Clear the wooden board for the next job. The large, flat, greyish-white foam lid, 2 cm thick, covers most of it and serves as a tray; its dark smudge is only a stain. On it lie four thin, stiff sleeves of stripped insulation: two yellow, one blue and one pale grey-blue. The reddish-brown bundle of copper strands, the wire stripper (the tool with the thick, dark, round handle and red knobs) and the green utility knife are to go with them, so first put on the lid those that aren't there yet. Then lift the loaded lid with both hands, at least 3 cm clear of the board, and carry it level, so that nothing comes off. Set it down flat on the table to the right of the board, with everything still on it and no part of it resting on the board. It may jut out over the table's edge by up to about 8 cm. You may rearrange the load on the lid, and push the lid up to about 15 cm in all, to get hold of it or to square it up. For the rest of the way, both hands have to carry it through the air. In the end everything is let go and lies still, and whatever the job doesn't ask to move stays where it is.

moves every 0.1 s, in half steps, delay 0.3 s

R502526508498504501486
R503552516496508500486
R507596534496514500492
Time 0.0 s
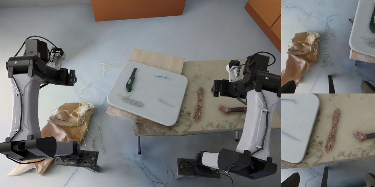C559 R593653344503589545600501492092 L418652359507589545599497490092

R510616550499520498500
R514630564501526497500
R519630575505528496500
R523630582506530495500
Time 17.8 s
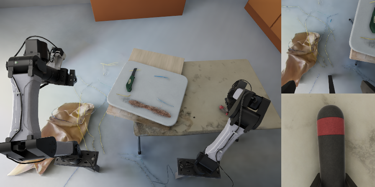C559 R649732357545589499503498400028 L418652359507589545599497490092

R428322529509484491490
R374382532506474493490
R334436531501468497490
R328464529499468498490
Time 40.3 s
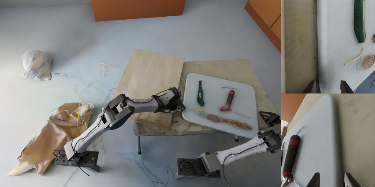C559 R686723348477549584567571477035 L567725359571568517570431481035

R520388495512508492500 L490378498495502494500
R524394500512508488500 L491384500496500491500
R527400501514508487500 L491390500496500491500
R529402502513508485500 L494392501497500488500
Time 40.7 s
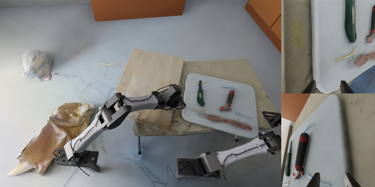C559 R684717346473549583565573478035 L567718359570569517571432481035

R532402503513508485500 L494390501497500488500
R532404503514510482500 L496390502497500488500
R528412503513510485500 L497394504499500487500
R521426503511508490500 L499414503499500489500
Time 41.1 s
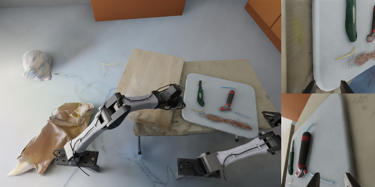C559 R683716346473549583565573478035 L566718359569570516572433481035

R516452506510506493500 L496448497497500493500
R508482507507502497500 L497484495
R505500506 L497512495
R502502504 L498518496
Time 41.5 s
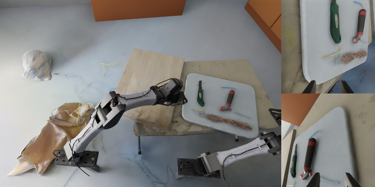C559 R687705346478547586568570478035 L566703360574565517567429480035

R501504502 L500514500
R498506501 L500512500
R498506501 L501512502
R498506501 L501512502
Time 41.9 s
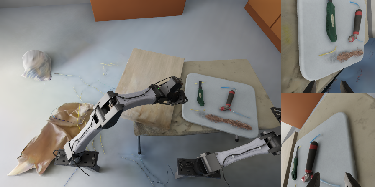C559 R688704346479546587568570479035 L566703359574566515568429482035

R497506499 L501512502
R497506499 L501512502
R497506499 L501510502
R497504499 L501510502
R497504499 L501510502
R497504499 L501510502
R497504499 L501510502
R497504499 L500510500
R497504499 L501510502
R497504499 L502510499
R498504501 L500510500
L501508502
L501504502
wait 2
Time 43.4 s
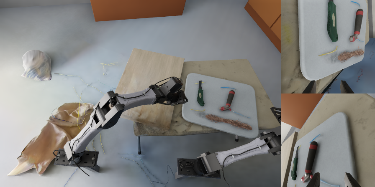C559 R687705346479546587569570480035 L566704359573566515568429482035

hold
hold
hold
hold
